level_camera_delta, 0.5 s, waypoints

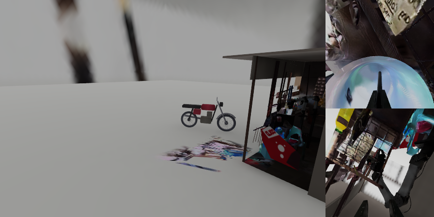R 3619 789 4099, -89 34 -30, 44 46 -77, 29. L 3184 915 3912, 11 84 53, 99 -11 -4, 6. Camera 1053, 0 22 97, 100 0 0

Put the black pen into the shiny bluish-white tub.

R500500500500500500501 L502510500498502500496
